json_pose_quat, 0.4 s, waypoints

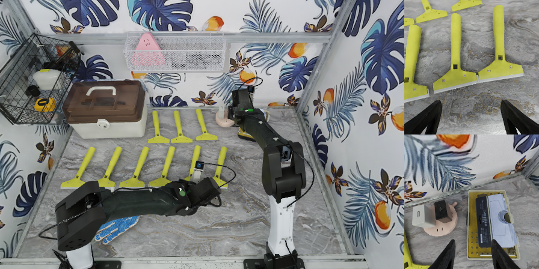R 575 -259 151, 73 -26 -64, -33 -94 1, 46. L 265 -48 80, 68 -11 -73, -22 -97 -5, 77. Camera -128 -61 883, 62 -1 -78, -1 -100 0
{"right": {"position": [0.575, -0.259, 0.151], "rotation": [0.074, 0.892, -0.149, 0.421], "gripper": 0.046}, "left": {"position": [0.265, -0.048, 0.080], "rotation": [0.017, 0.923, -0.111, 0.369], "gripper": 0.077}}

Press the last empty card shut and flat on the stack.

{"right": {"position": [0.554, -0.258, 0.182], "rotation": [0.073, 0.890, -0.153, 0.423]}, "left": {"position": [0.270, -0.045, 0.109], "rotation": [0.035, 0.913, -0.093, 0.396], "gripper": 0.078}}
